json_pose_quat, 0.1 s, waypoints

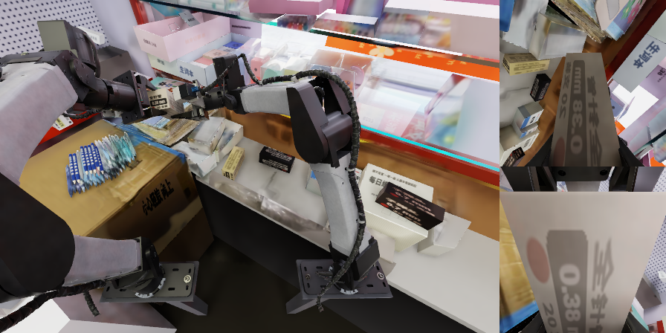R 393 209 301, -11 98 -16, 70 19 69, 51. L 350 222 340, 70 -42 -58, 69 19 70, 46. Camera -104 5 624, 65 -2 -76, -2 -100 1
{"right": {"position": [0.393, 0.209, 0.301], "rotation": [0.286, -0.254, -0.716, -0.584], "gripper": 0.051}, "left": {"position": [0.350, 0.222, 0.340], "rotation": [0.447, 0.626, 0.629, 0.109], "gripper": 0.046}}

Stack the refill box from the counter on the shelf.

{"right": {"position": [0.393, 0.207, 0.299], "rotation": [0.288, -0.255, -0.715, -0.584], "gripper": 0.073}, "left": {"position": [0.351, 0.223, 0.336], "rotation": [0.443, 0.627, 0.631, 0.114], "gripper": 0.029}}
